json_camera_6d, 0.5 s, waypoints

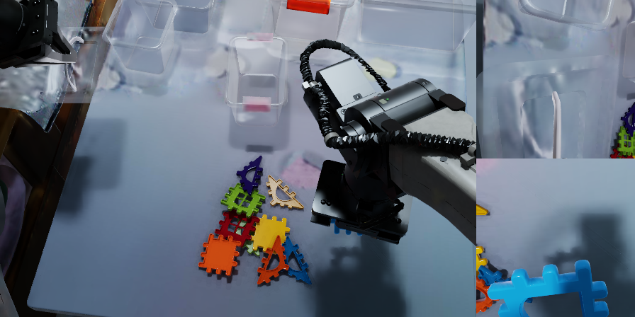R 140 79 664, 4 44 90, 96 24 -16, 51. L -225 -135 706, 45 22 87, 89 -17 -42, 5. Camera 726, -4 -46 -88
{"right": {"position": [0.140, 0.079, 0.664], "rotation": [0.282, -0.866, 0.414, 0.959, 0.236, -0.160], "gripper": 0.051}, "left": {"position": [-0.225, -0.135, 0.706], "rotation": [-0.056, -0.962, 0.269, 0.893, -0.168, -0.417], "gripper": 0.005}}

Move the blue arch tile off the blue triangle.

{"right": {"position": [0.142, 0.092, 0.685], "rotation": [0.284, -0.856, 0.432, 0.958, 0.232, -0.171], "gripper": 0.047}, "left": {"position": [-0.225, -0.136, 0.706], "rotation": [-0.055, -0.962, 0.268, 0.894, -0.167, -0.417], "gripper": 0.000}}
